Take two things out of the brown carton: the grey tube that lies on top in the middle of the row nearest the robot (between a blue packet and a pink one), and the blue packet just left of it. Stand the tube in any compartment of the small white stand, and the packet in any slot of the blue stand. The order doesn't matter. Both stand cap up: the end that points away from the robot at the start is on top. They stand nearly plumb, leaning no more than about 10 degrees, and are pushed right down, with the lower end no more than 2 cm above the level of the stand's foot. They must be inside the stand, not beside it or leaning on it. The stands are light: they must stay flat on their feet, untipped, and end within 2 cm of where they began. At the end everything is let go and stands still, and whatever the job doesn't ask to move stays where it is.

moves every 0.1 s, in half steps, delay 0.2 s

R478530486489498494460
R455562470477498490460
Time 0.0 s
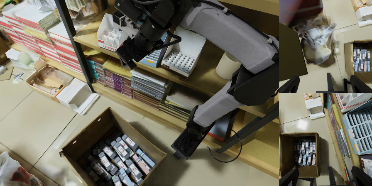C556 R496594350468589532569499573092 L391593238468589531569500573092

R432602450465498483476
R422626434459500478500
R426636422457504477500
R432636414457508477500
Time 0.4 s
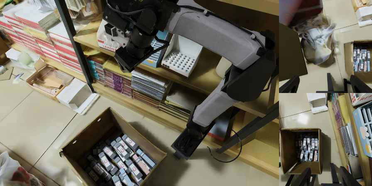C556 R490604346474594522567501575050 L391593238468589531569500573092

R447640408461510475500
R455644404462512473500
R470648401466514471500
R479648400468516470500
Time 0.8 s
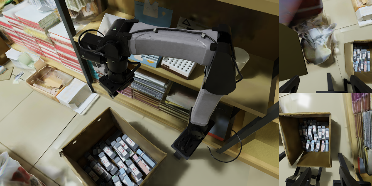C556 R480627334489599503567505574050 L391593238468589531569500573092

R494650404473516469500
R502652406476516469500
R515658413481514472500
R521660420484514475500
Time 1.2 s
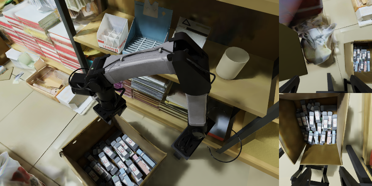C556 R476652319505599489570504571050 L391593238468589531569500573092

R526662431489512481500
R527664440491512485500
R529666446495510494500
R530668452495508496500
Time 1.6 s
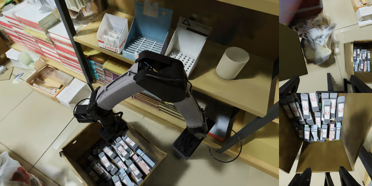C556 R480678307517597482573500569050 L391593238468589531569500573092

R530660458497506500500
R529652462499506502500
R526632467499506502500
R524618473499506502500
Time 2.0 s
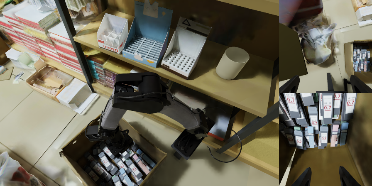C556 R485704301520596481574498568050 L391593238468589531569500573092

R519596479497506500500
R518580486497506498500
R516548489498504496500
R509524492
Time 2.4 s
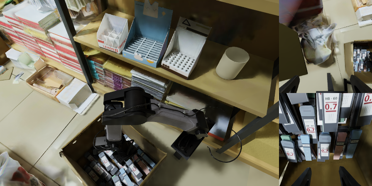C556 R488723298518597481574500567050 L391593238468589531569500573092

R505506491
R509502492499502494500
R516502492499502492500
R518502494499502492500
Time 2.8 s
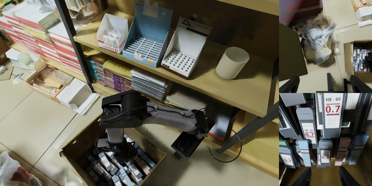C556 R488727297515597480575502566050 L391593238468589531569500573092

R521502493499502489500
R521502493499502489500
R522502494499502489500
R522502494499502489500
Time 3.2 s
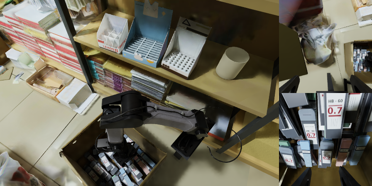C556 R487727297514597480575502566050 L391593238468589531569500573092

R522502494499502489500
R522502494499502489500
R522502494499502489500
R522502494499502489500
R524502496499502489500
R522502497500502490500
R521502499500500490500
R520500500501500493500
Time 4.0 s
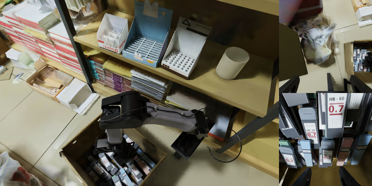C556 R487727297515597479575502566050 L391593238468589531569500573092

R520500500501500493500
R520500500501500493500
R520500500501500493500
R520500500501500493500
R520500500501500493500
R518500499501500493500
R517500501501500493500
R514502501
R512502501
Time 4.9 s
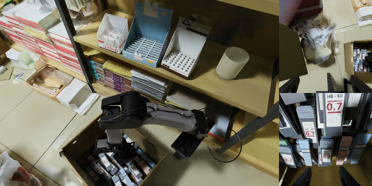C556 R488727296516596479576501566050 L391593238468589531569500573092

R510502500
R507502501
R507502501
R504524501
R502542504
R498542503
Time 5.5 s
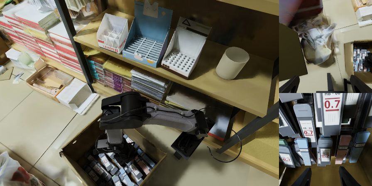C556 R489727296518596479576500566050 L391593238468589531569500573092

R488538503
R478530503501500508500
R472530504500500510500
R478524503500500510500
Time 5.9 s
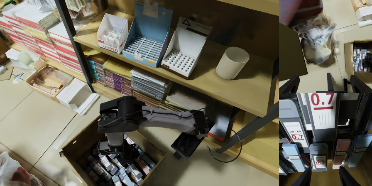C556 R492734297522595480575496565050 L391593238468589531569500573092

R476522504500500510500
R475520503500500510500
R472522504500500510500
R474524505500500510500
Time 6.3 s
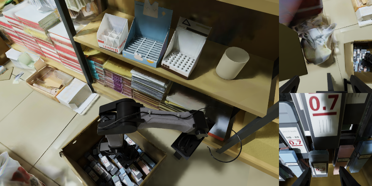C556 R492737297522595480576497565050 L391593238468589531569500573092

R476524504501500508500
R476518504501500508500
R476512504501500508500
R476506504500500510500
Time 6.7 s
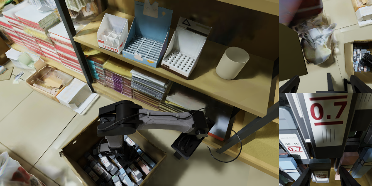C556 R491740297521596480576497565050 L391593238468589531569500573092

R478506506500500510500
R479504504501500508500
R479504504501500508500
R481504505499500507500
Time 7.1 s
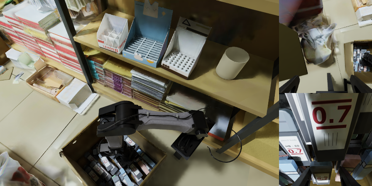C556 R491740297521596480576497565050 L391593238468589531569500573092

R481504505499500507500
R481504505501500508500
R480504502501500508500
R482504504499500507500
R481504505499500507500
R481504505499500507500
R482504504501500508500
R482504504501500508500
R482504504501500508500
R481504505499500507500
R481504505499500507500
R484504505499500507500
R485504503501500506500
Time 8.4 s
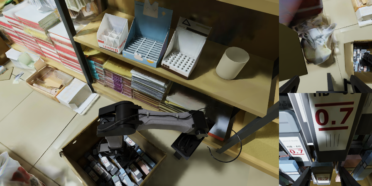C556 R490741297520596480576498565050 L391593238468589531569500573092

R486504502
R488504503
R488504503
R486504505
R486504505
R486504505
R488504503501500506460
R488504503501500506460
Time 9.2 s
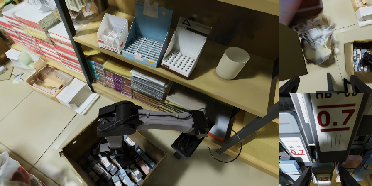C556 R490741297520596480576498565050 L391593238468589531569500573092

R488504503501500506469
R489504504499500504469
R489502504499500504469
R478468506501500506490
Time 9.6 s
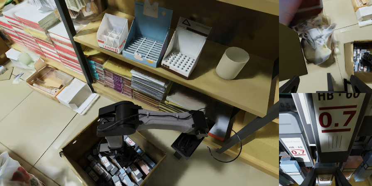C556 R490741297519596480576499565032 L391593238468589531569500573092

R464434507501500508490
R453386514500500510490
R444342520500500510490
R445312525500500510490
R462304529
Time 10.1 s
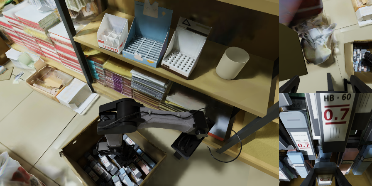C556 R487733297518596479576500565032 L391593238468589531569500573092

R492304529
R511308531503494492490
R512310540509492495490
R503310548513492500490
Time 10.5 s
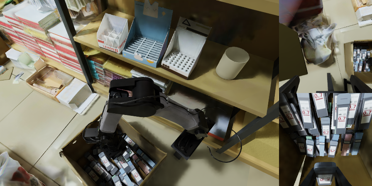C556 R476705300509597478577507563032 L391593238468589531569500573092

R477314566525490514490
R457320585533488526490
R443332603546486536490
R433342615555486543490
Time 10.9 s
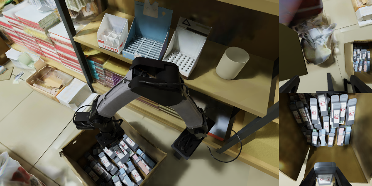C556 R472678305505598482576508565032 L391593238468589531569500573092

R426346625563490546490
R420344633569494551490
R419334637572500554490
R418322641574504558490
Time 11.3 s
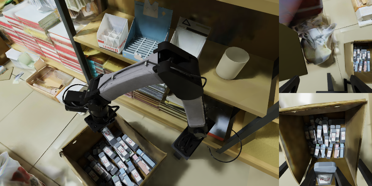C556 R462658319486599503571508570031 L391593238468589531569500573092

R421306644576510559490
R424292646576516562490
R441280647576522562490
R459272648576528562490
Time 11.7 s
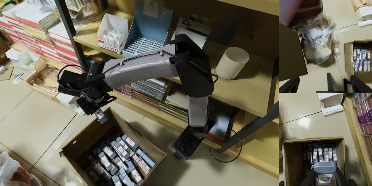C556 R453640335469590531571500571031 L391593238468589531569500573092

R484266647575534560490
R501260648573540559490
R528264653570548557490
R547270655567552554490
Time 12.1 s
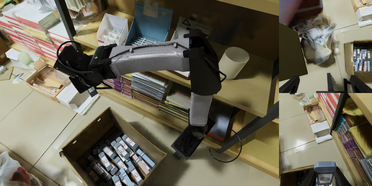C556 R448620354457569558578495563031 L391593238468589531569500573092

R568302657558552545490
R582328655551552539490
R580368641539544531490
R573396625532536527490
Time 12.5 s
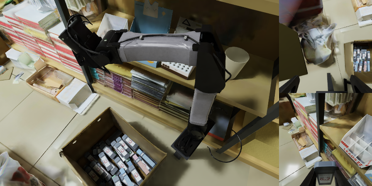C556 R453602376464547581590493544031 L391593238468589531569500573092

R556418597526526522490
R543438579521520519490
R526446548518512516490
R514452528516508515490
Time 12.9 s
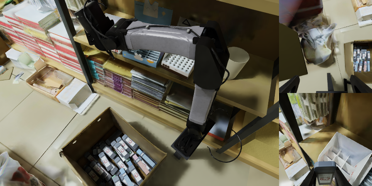C556 R463596395476538589596495528031 L391593238468589531569500573092

R503456515515504514490
R503458512513504513490
R504460511513504510490
R504462511513504510490
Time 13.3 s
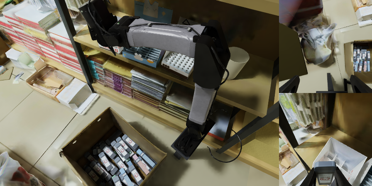C556 R465594398478536591597496525031 L391593238468589531569500573092

R504462511513504510490
R504462511511504511490
R504462511511504511490
R504462511511504511490
R504462511511504511490
R504462511511504511490
R504462511511504511490
R504464511511504511490
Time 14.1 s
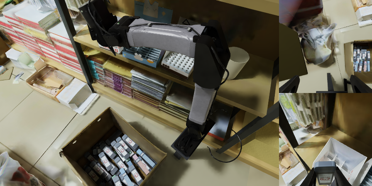C556 R465594398478536591597496525031 L391593238468589531569500573092

R505468509510504510490
R506474505508504506490
R508478503506504505490
R508482503506504505490
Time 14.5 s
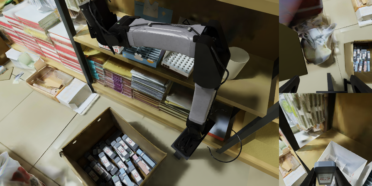C556 R465592399477533592597498525031 L391593238468589531569500573092

R509482502506504505490
R509482502505504504490
R509484502505504504490
R509484502505504504490
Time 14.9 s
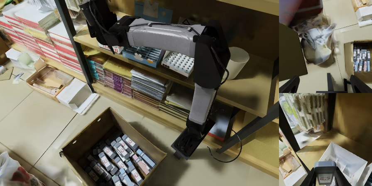C556 R465591400477532592597498525031 L391593238468589531569500573092

R509484502505504504490
R509486502505504504490
R509486502503504502490
R512494507503506502490
R516500512503508500490
R518504516503510500490
R518508516501512498490
R515512514501510498490
R510518513501508498490
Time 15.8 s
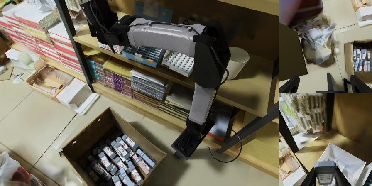C556 R466591401478531592597498524031 L391593238468589531569500573092

R507520511501506498490
R507522511500506500490
R505516509
R504510508
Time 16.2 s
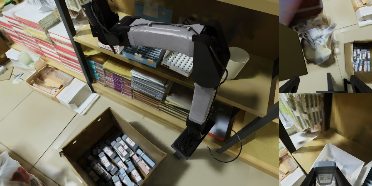C556 R467593402480532593597497522031 L391593238468589531569500573092

R502506507
R504506505
R504506505
R504506505
R504506505
R504506505
R504506505
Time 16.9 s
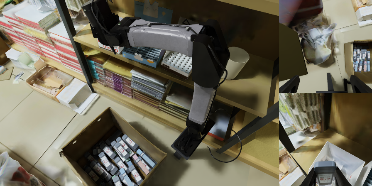C556 R467594402480532593598497522031 L391593238468589531569500573092

R503504502
R503500502
hold
hold
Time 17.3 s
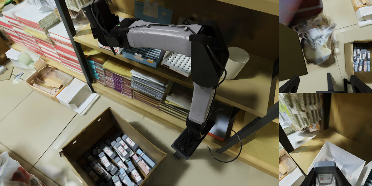C556 R467595403481532593598497521031 L391593238468589531569500573092

R502504501
R502510501
R502516501
R502518501
R502518501
R502512501
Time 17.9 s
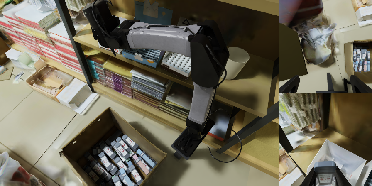C556 R467597403482532593598496521031 L391593238468589531569500573092

R502510501
R502510501
R503514502
R503514502
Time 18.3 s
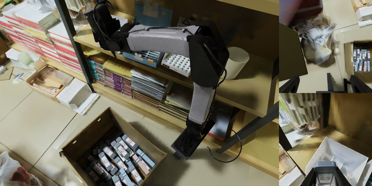C556 R468599403482532593598496520031 L391593238468589531569500573092

R502514501
R500512500
R500516500
R500516500
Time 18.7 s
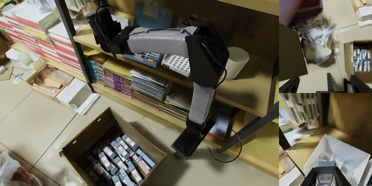C556 R468602403482532593598496520031 L391593238468589531569500573092

R497516500
R497516500
R497516500
R497518500
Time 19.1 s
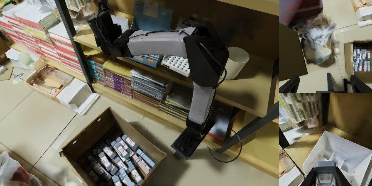C556 R468605403482532593598497520031 L391593238468589531569500573092

R497516500
R497518500
R499516502
R499516502
